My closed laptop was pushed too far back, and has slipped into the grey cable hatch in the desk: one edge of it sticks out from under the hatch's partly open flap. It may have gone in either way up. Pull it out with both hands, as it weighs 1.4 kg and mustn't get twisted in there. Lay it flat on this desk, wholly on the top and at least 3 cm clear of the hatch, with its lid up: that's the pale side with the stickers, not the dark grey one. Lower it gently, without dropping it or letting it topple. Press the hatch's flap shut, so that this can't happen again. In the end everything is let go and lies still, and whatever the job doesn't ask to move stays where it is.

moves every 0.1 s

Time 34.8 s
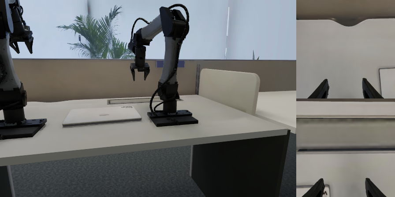C512 R489530512495592538598497522063 L353492469490587548598500521052

R497497502
R499498501
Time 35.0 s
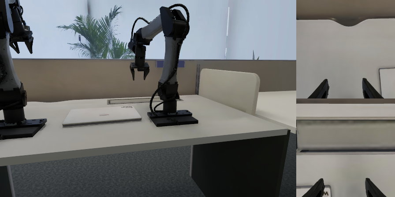C512 R488529513493592539598498522063 L353492469490587548598500521052

hold
hold
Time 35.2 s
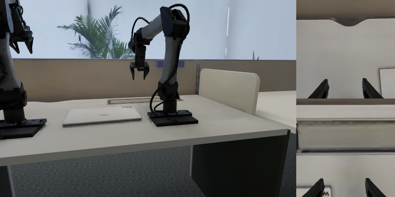C512 R488529513493592539598498522063 L353492469490587548598500521052

hold
hold
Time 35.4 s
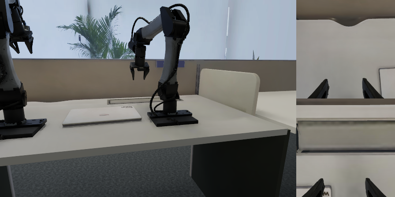C512 R488529513493592539598499522063 L353492469490587548598500521052

hold
hold
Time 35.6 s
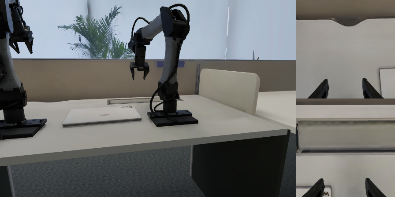C512 R488529513493592539598499522063 L353492469490587548598500521052

hold
hold
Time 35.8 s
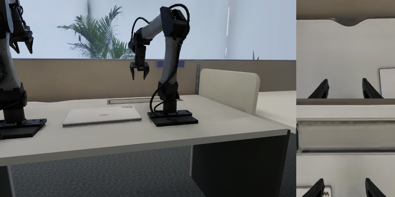C512 R488529513493592539598499522063 L353492469490587548598500521052

hold
hold
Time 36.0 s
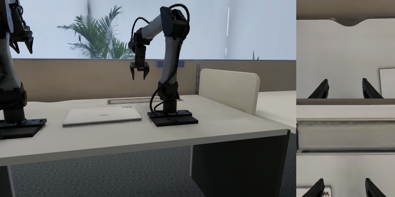C512 R488529513493592539598499522063 L353492469490587548598500521052

hold
hold
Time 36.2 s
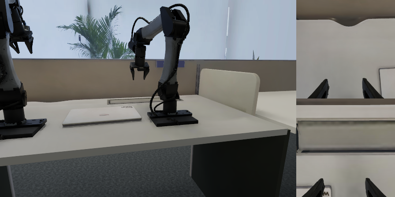C512 R488529513493592539598499522063 L353492469490587548598500521052

done
